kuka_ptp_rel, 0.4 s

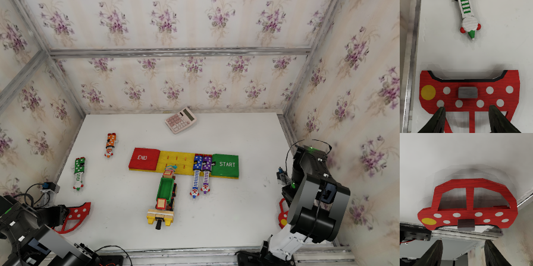R joints -26 95 64 -74 16 -44, 183 -443 78, -33 -14 -93, 35 -94 2, 51. L joints 59 64 35 -44 23 52, 169 456 71, 50 3 -87, 4 -100 -1, 52. Camera -126 -59 878, 65 -2 -76, -2 -100 1

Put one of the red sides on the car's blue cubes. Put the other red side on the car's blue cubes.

R: PTP_REL {A1 -0.96, A2 0.02, A3 -1.19, A4 1.48, A5 0.77, A6 -1.36}
R: GRIP(52.1)
L: GRIP(52.2)
